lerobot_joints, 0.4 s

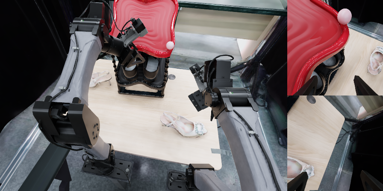R joints 10 57 62 -52 20 -33, 283 -181 244, 69 -21 -70, 35 -75 57, 91. L joints 7 84 98 -66 43 49, 353 110 329, 52 -61 -60, -81 -58 -11, 63. Camera -121 0 700, 60 11 -79, 18 -98 0
{"right_j1.pos": 10.2, "right_j2.pos": 57.3, "right_j3.pos": 62.3, "right_j4.pos": -51.7, "right_j5.pos": 19.9, "right_j6.pos": -32.6, "right_grip.pos": 99, "left_j1.pos": 7.0, "left_j2.pos": 84.4, "left_j3.pos": 97.9, "left_j4.pos": -66.1, "left_j5.pos": 42.6, "left_j6.pos": 49.4, "left_grip.pos": 69}

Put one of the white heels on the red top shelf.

{"right_j1.pos": -20.0, "right_j2.pos": 57.2, "right_j3.pos": 70.2, "right_j4.pos": -68.0, "right_j5.pos": 0.3, "right_j6.pos": -34.4, "right_grip.pos": 100, "left_j1.pos": -5.3, "left_j2.pos": 77.9, "left_j3.pos": 83.9, "left_j4.pos": -66.7, "left_j5.pos": 35.2, "left_j6.pos": 62.5, "left_grip.pos": 96}
